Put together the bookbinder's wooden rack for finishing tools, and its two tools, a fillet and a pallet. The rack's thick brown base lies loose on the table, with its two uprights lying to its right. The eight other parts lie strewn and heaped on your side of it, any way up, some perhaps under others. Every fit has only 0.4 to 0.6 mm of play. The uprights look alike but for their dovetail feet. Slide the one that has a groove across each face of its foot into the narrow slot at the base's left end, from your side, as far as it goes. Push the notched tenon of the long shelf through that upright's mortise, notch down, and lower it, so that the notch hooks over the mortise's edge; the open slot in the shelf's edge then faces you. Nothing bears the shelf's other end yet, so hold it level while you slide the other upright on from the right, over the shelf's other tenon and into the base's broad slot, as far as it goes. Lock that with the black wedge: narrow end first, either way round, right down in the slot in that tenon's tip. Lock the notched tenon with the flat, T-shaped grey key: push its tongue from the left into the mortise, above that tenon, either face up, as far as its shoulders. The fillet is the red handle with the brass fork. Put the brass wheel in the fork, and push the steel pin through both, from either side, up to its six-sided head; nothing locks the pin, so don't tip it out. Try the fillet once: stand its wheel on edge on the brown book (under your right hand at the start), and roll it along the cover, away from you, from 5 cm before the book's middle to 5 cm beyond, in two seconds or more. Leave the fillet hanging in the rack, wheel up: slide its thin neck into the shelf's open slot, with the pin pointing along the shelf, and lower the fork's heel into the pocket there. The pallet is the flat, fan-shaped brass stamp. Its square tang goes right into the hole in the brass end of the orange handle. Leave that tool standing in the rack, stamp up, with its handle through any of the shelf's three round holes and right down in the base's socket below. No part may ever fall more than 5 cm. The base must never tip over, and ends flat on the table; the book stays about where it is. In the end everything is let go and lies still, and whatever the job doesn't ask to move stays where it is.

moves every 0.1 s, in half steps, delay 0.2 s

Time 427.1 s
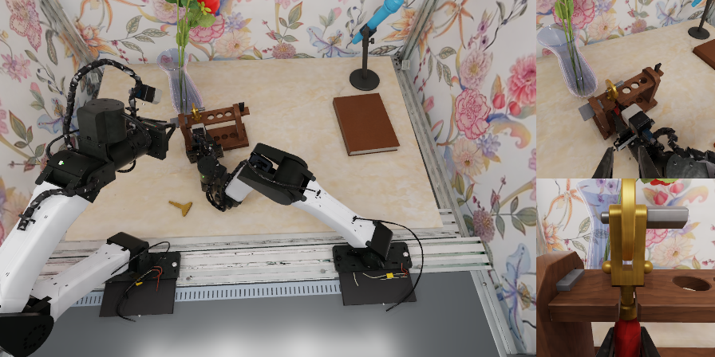C562 R448687395476489597597501524019 L443642361533552579592499462022

R500500503
hold
hold
hold
hold
R500500503
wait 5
R502506501
R500512500
R500512500
R503510500
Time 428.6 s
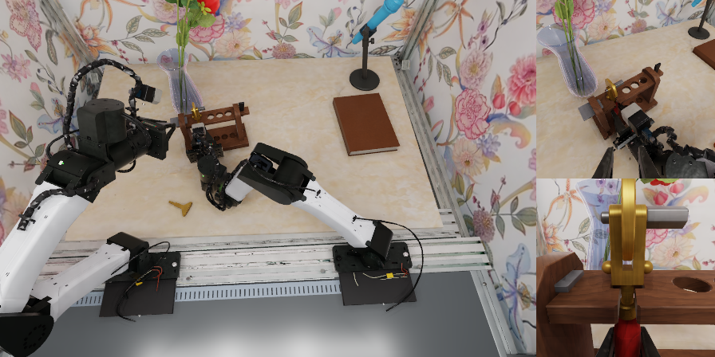C562 R447687395476489597597501524019 L443642361533552579592499462022

R503510500
R503510500
R503510500
R503510500
R503510500
R503510500
R503510500
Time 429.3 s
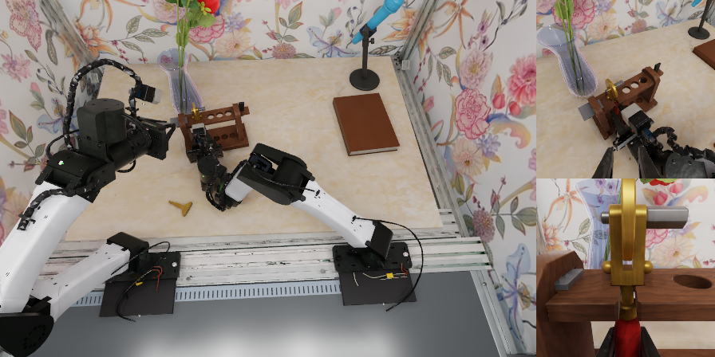C562 R447687395476489596597502524019 L443642361533552579592499462022

R501508498
R503508500
R503508500
R503508500
R503508500
R503508500
R503508500
R502508501
R502508501
R502508501
R503508500
R503508500
R500508500
R500504500
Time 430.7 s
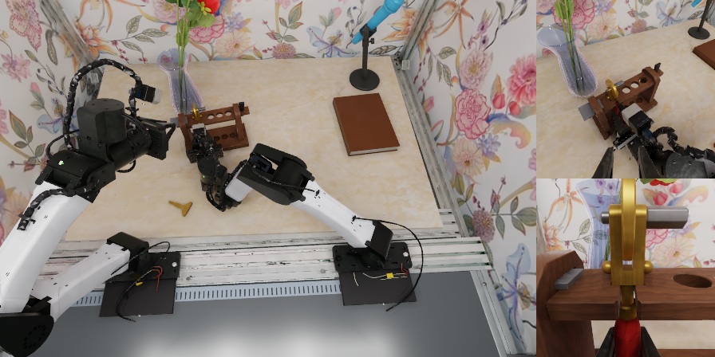C562 R448688395476489596597502524019 L443642361533552579592499462022

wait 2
R498498499
R498496496
R498498496
R497498497
R498498496500500500518
R498498496500500500518
R498498496500500500516
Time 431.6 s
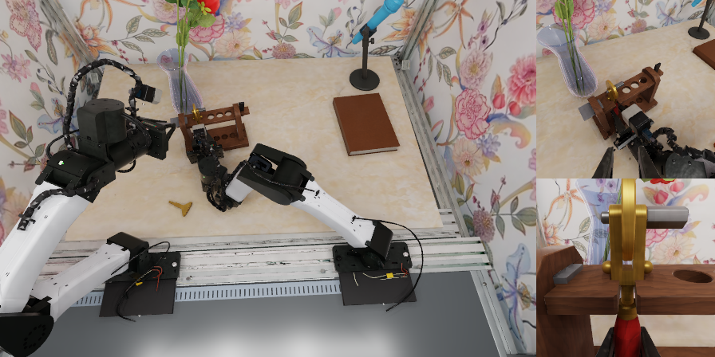C562 R448688395476489596597501524020 L443642361533552579592499462022

R500490497
R500486497
R498486496
R498486496
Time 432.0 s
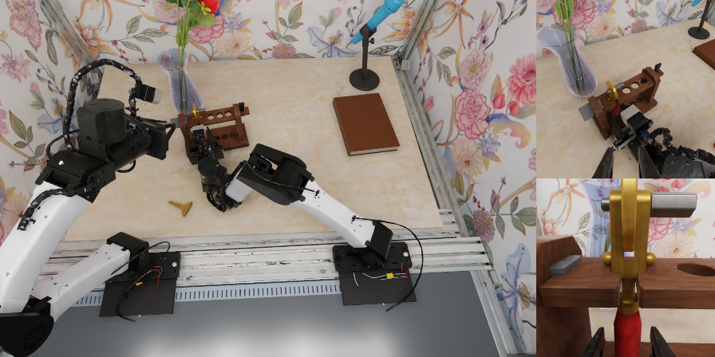C562 R448690395476490597597500524035 L443642361533552579592499462022

R497486497
R497486497
R497486497
R497488497
R497490497
R498492499
R498492499
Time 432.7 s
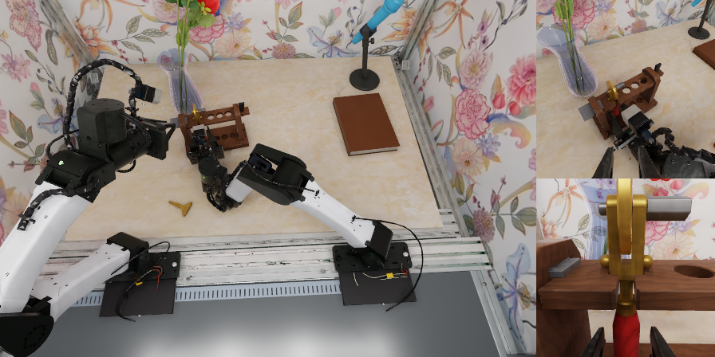C562 R448689395476489597597501524035 L443642361533552579592499462022

R499494502
R499494502
R499494502
R498494499
R497494500
R499494502
R499494502
R497496500
R498496499
R499496502
R499496502
R499496502
R498496499
R498496499
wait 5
R507500472
R513504443
R544504435490504499500
R564500439483508502500
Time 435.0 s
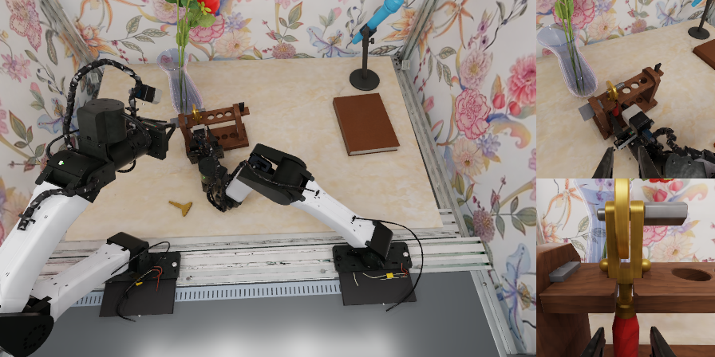C562 R449689393477490597597501524035 L443642361533552579592499462022

R572494461482512503500
R581492481476514506500
R590506489471516504500
R596520489466516500500
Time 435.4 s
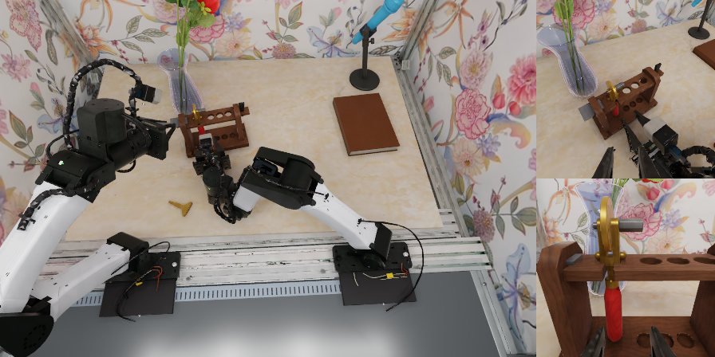C562 R456684384478496598597504522035 L443642361533552579592499462022

R600522492464516499500 L518512497498510506500
R604526493463516498500 L538522492495518512500
R606534492461516496500 L550532490493526515500
R606536489460516495500 L557538488493530518500
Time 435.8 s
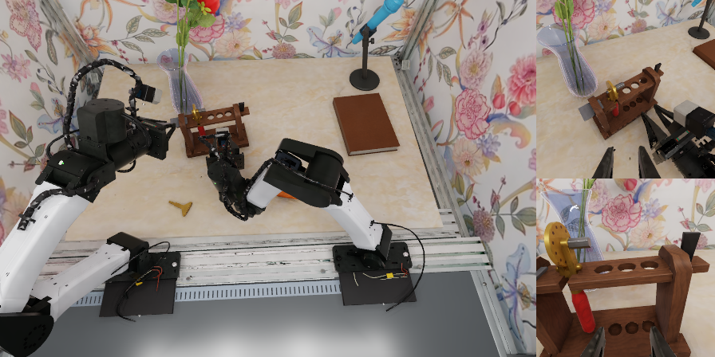C562 R470681381483510598598509516035 L445643361535553578591500460022

R607540485458516494500 L554538488492530519500
R605544483458514491500 L556538486493530518500
R608544480456514490500 L556536486495530519514
R609546479456514490500 L555534484495530519514
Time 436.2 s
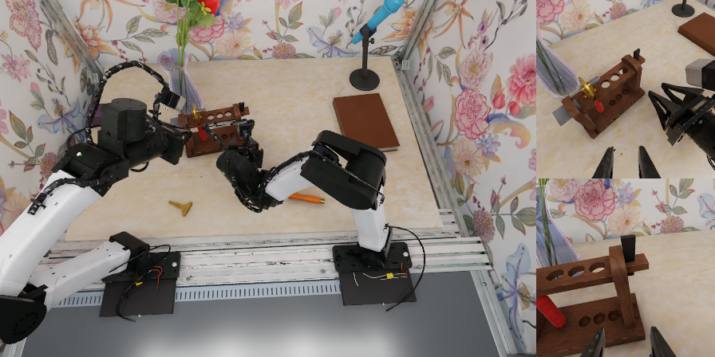C562 R485677380491526596599515505035 L455650359541561567583505445025

R609546476456512490500 L554532485496530517508
R608546473455512488500 L556530486496530517500
R610546472454512490500 L557526488496530517500
R608546470454512490500 L559520489496532515500
